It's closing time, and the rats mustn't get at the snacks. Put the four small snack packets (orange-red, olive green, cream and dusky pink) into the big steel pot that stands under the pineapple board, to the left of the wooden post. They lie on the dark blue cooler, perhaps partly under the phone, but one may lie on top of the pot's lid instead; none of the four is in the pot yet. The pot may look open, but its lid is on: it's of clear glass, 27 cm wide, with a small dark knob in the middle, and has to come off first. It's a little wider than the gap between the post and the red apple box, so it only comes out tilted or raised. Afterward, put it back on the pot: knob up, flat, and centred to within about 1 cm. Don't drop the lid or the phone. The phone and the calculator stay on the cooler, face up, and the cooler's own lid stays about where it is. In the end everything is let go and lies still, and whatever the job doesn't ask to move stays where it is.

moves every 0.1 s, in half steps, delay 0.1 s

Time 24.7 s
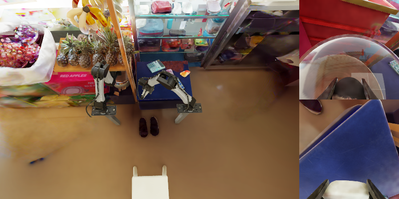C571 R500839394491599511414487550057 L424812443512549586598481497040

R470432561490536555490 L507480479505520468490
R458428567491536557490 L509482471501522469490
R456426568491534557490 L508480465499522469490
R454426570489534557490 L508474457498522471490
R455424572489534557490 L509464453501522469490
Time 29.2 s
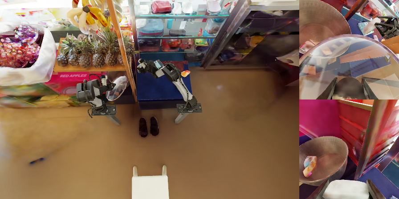C571 R475812446420532550551493586057 L419801392555561557581444482040

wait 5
R472502498500498500490
R441502497502496502490
R427504496
R420512490500496502490
R424520493496496501490
R434524500
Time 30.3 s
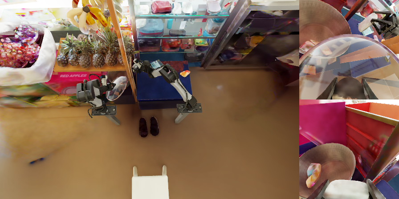C571 R462809446416526547547492588057 L419801392555561557581444482040

R434524502494500499490
R430522501496500499490
R433522499
R444550496493500494490
R456576496490500490490
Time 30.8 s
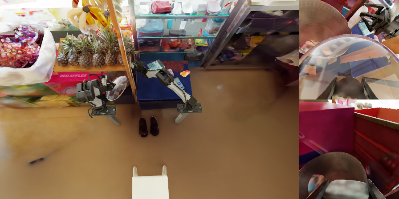C571 R445810446413522545544492589057 L419801392554561557581444482040

R475578501489502487490
R496596499487504483490
R508596500488504481490
R506584501489504483490
R506560501492504488490
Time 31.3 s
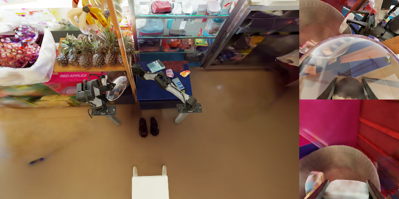C571 R440823445414528543543493590057 L419801392554562557581444482040

R506550499494504488490
R504544499494504490490
R505544503496504491490
R506546501496502491490
R506544499494502490490
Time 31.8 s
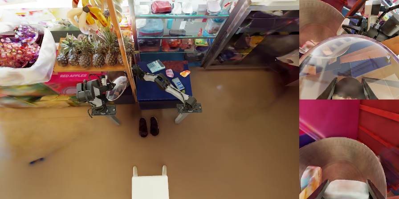C571 R440830445416532543544493590057 L419801392554562557581444482040

R506540499494502490490
R508536500496502491490
R508536500496502491490
R508536500496502491490
R508532500496502491490
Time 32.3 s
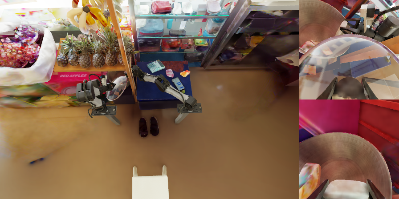C571 R440834444416534543543494590057 L419801392554562557581444482040

R508528500496502491490
R508522500496502491490
R508520502497502493490
R510518502497502493490
R508518502499502494490
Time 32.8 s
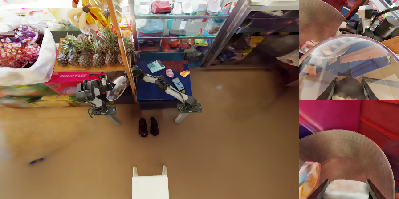C571 R440836444417536542543494590057 L419801392554562557581444483040

R508516502
R508514502
R507514504
R507512504
R507510504
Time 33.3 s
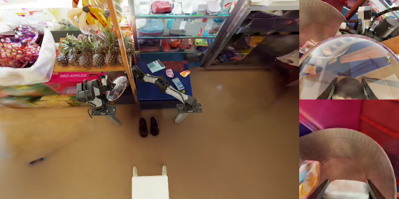C571 R440836444417537542543494590057 L419801392554562557581444483040

R506508501
R504506501
R504506501
R503504503
R503502503
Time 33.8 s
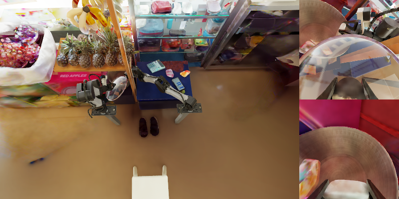C571 R440837443417538542543493590057 L419801392554562557581444483040

R504502501
hold
hold
hold
R502502500495502497490
R502502500495502497490
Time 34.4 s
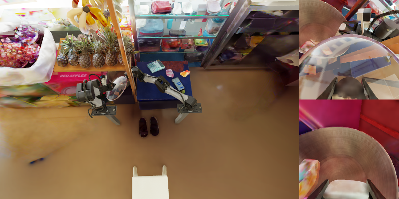C571 R440838443417536543543492590057 L419801392554562557581444483040

R502502500495502497520
R502502502495502497520
R502502502496502499518
hold
hold
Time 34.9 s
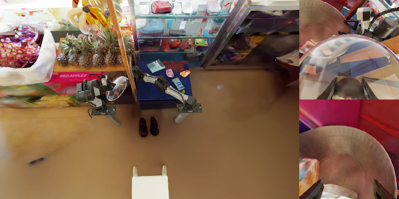C571 R441837444418538543544493590075 L419801392554562557581444483040

hold
R516474510500502502500
R534444520500506502500
R558432525498508498500
R567420531502510500500
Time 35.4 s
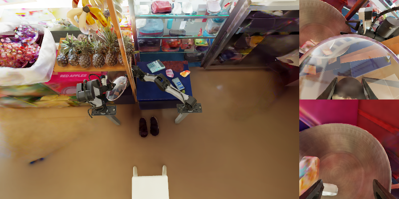C571 R445837444421543543545495589075 L419801392554562557581444483040

R553410530507508506500
R544404524510506508500
R541400517511504507500
R548404515509502504500
R525408516513500507500
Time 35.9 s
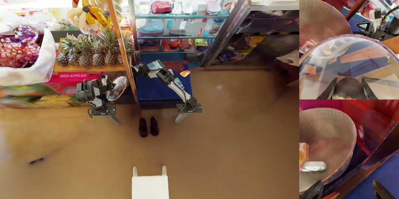C571 R464835446431556545553498585075 L419801392554562557581444483040

R530412521513500507500
R540422515510500502500
R556432508505500497500
R536432512508498500500
R537436510506498499500
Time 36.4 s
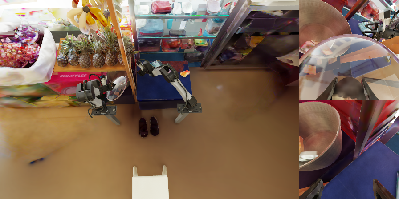C571 R478831447438563546558498581075 L419801392554562557581444483040

R541446499503498497500
R556456490497500493500
R538454496
R540458497501500496500
R543464491499500494500
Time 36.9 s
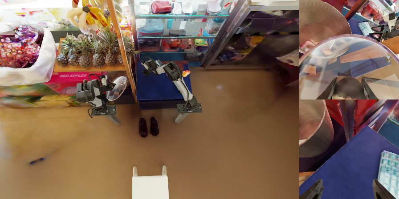C571 R492830446445571544563500578075 L419801392554562557581444483040

R555470482494500490500
R537466490
R541468493497500495506
R545472490495500495506
R557478482492502492500
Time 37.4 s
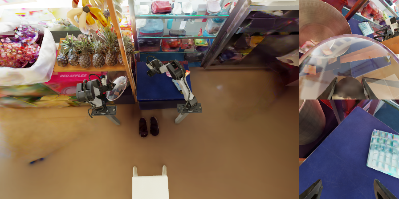C571 R505831442455580539567502574080 L419801392554562557581444483040

R541474491497500495500
R541476491495500495500
R546478488494498492500
R557482482490500492500
R543480489495498495500
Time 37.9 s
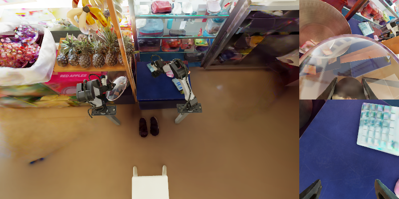C571 R520833437466589530573504568081 L419801392554562557581444483040

R545482490494498492500
R548486486492498492500
R559488483490500490500
R544484487494498492500
R548486486494498492506
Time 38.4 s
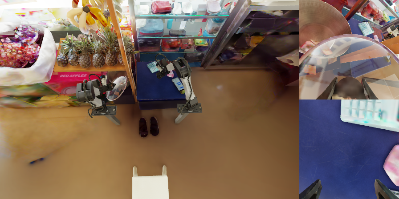C571 R533835434476594522577505563081 L419801392554562557581444483040

R551488485492498492506
R562490481488500491500
R547488490492498492500
R550490487492498492500
R553494483490498492500
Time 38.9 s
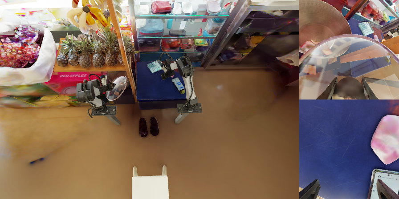C571 R546837430485598513582505558087 L419801392554562557581444483040

R562498479486500489500
R549496484490498492500
R553500483488498491505
R556504478486498491505
R565510476482498488500
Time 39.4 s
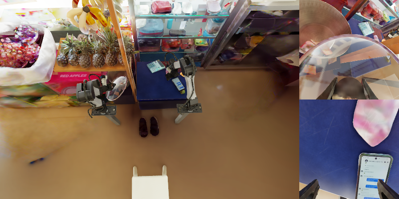C571 R559837427494600504585503552090 L419801392554562557581444483040

R554510479486498491500
R545514481486496491500
R535516481487496493500
R533518483487496493500
R528516484489494495500
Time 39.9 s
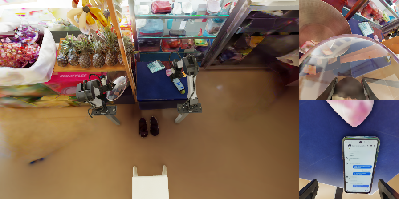C571 R571838423502600494588501547091 L419801392554562557581444483040

R523514489491494496500
R516514491492494498500
R512512492492494498500
R510512492494494501500
R510512492494494501500
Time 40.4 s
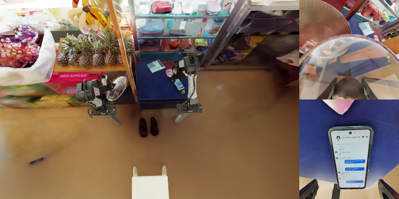C571 R576839422506599490589500546091 L419801392554562557581444483040

R510512492494494501500
R506512493494492501500
R499512496496492501500
R495510497497492503500
R492510498497492503500
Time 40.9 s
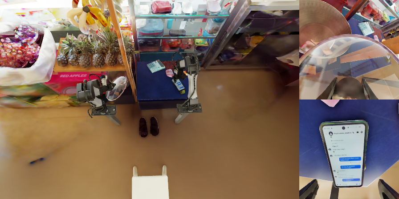C571 R579840421507599487589499545091 L419801392554562557581444483040

R490510498497492503500
R490510498497492503500
R493508496497492503500
R494504499
R494502501
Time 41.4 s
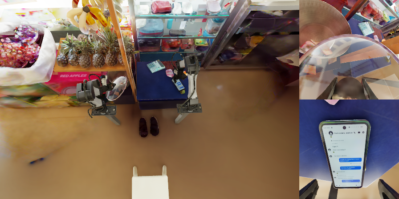C571 R579841421507599486588500547091 L419801392554562557581444483040

R494500501
hold
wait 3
R500528492
R501556486502502502500
R502566484
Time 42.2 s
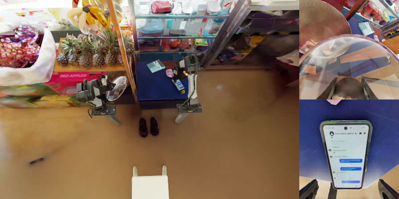C571 R578842421507599486588501548091 L419801392554562557581444483040

R503562488
R502542498506502501500
R502528509508502502500
R503522507508502502500
R503520503
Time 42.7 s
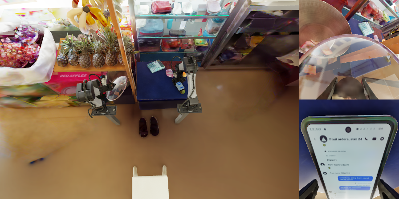C571 R579852418506599485588502548091 L419801392554562557581444483040

R504516501504500501492
R504510499502500500492
R502506498502500500484
R502504498502502500484
R503504497502502500484
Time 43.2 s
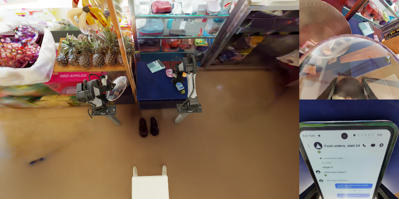C571 R578853418506599487588501548080 L419801392554562557581444483040

R505504497502502500492
R503504497500502500492
R503468497500500500492
R503434497
R503434497
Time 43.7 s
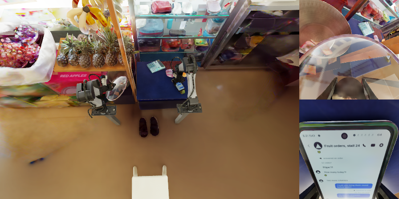C571 R579853417506599486588501548080 L419801392554562557581444483040

R501440506
R500454518
R501464515
R501466515
R501466515
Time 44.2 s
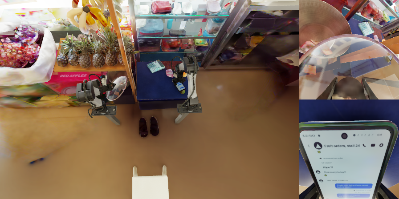C571 R579849416506599485588502548080 L419801392554562557581444483040

R501470515
R501478513
R501490506
hold
hold
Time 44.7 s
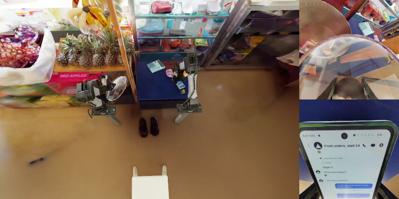C571 R579845418506599487588501548080 L419801392554562557581444483040

hold
R499502504
R499502504
R499502504
hold
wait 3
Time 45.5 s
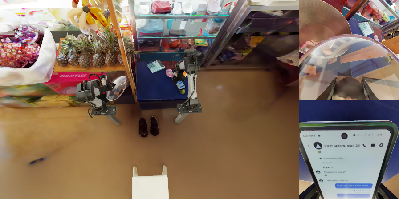C571 R579845418506599487588501548080 L419801392554562557581444483040

hold
R472504488506500501490
R446506476509500504490
R441504472511502505490
R426500473515502505490
R422496484521506509490
R432494493521508509490
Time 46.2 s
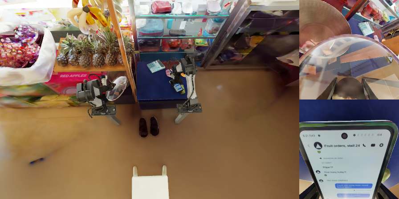C571 R570847411506599489586500550080 L419801392554562557581444483040

R428500490520508511490
R433504489518508510490
R439506488517508508490
R450516495515506507490
R466524505513508507490
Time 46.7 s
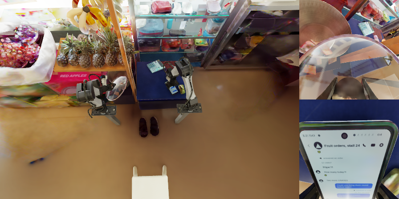C571 R558848407503600497586499551080 L419801392554562557581444483040

R478528505511508507490
R490536498505506505490
R496540489
R500542484
R499538485
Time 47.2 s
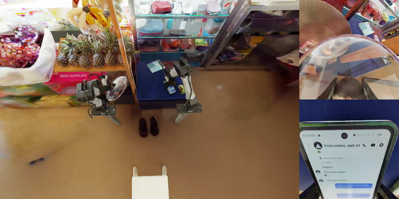C571 R555851409501600503587498549080 L419801392554562557581444483040

R496532491
R495530493
R495532495
R495528495
R495524493
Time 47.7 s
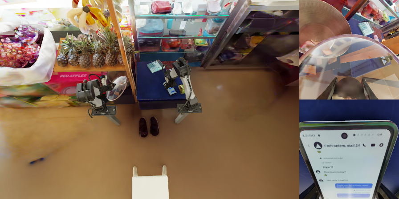C571 R555854408501600502587498549080 L419801392554562557581444483040

R495518493
R495516493
R495514493
R497508493
R498504498
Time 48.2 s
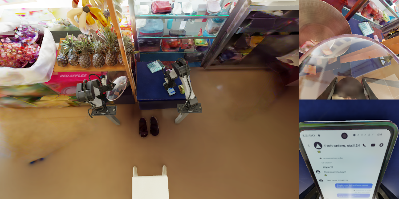C571 R555856407500600502588499548080 L419801392554562557581444483040

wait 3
R503500497
R503500497
R503500497
R503500497
R503500497
R503500497
R501500496498500498515
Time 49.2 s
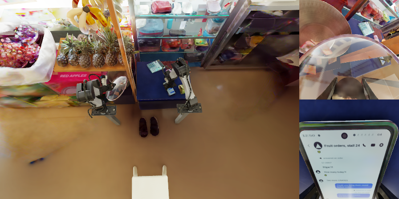C571 R555857408499600503588499548080 L419801392554562557581444483040

R501500496498500498515
R503500497498500498511
hold
hold
hold
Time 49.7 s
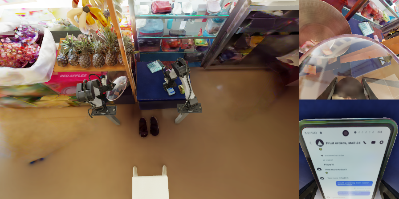C571 R555857407500600502588499548093 L419801392554562557581444483040

R506458501
R510416502500502500500
R537412510502508502500
R558424525505514503500
R574456527505516503500
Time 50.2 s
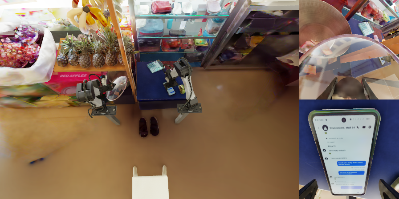C571 R557848407500600501589499546093 L419801392554562557581444483040

R587478513500516500496
R583484513500512500500
R575480521503510503500
R552478524507504504500
R542478522508502502500
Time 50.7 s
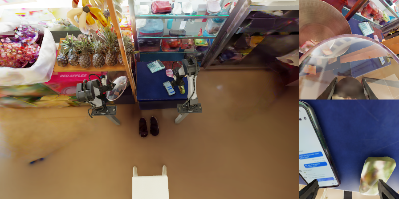C571 R574846409501600499595500532090 L419801392554562557581444483040

R536480522508500502500
R536480522508502502500
R536480522508504502500
R530480521508502502500
R524480522508500502500
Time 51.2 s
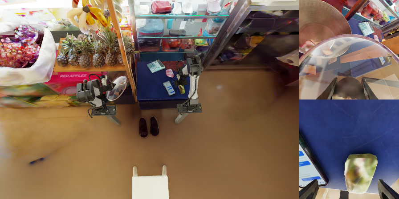C571 R581846410500600499596500528090 L419801392554562557581444483040

R520480521508500502500
R520480521508500502500
R519480523508500502500
R519480523508500502500
R514480522508500502500
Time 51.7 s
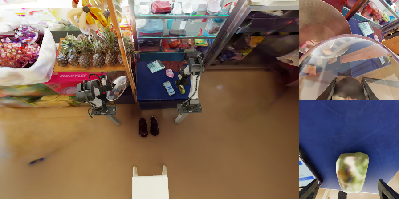C571 R585846410500600499596500526090 L419801392554562557581444483040

R507480522508498502500
R503480523508498502500
R503480523508498502500
R503480523508498502500
R503480523508498502500
R501482523508498502500
